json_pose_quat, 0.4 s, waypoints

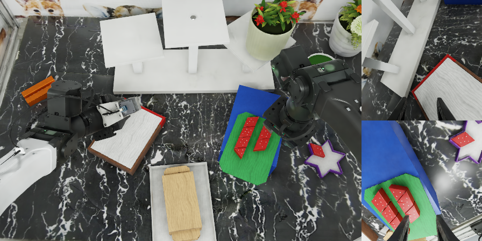R 293 -209 137, 4 1 -100, -70 -71 -4, 37. L 372 163 108, 61 -52 -59, -79 -34 -51, 39. Camera -17 6 836, 44 1 -90, 2 -100 -1
{"right": {"position": [0.293, -0.209, 0.137], "rotation": [0.012, -0.925, 0.380, -0.017], "gripper": 0.037}, "left": {"position": [0.372, 0.163, 0.108], "rotation": [0.006, 0.685, -0.573, 0.450], "gripper": 0.039}}

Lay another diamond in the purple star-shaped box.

{"right": {"position": [0.285, -0.178, 0.140], "rotation": [0.015, -0.970, 0.243, -0.025], "gripper": 0.038}, "left": {"position": [0.372, 0.163, 0.109], "gripper": 0.040}}
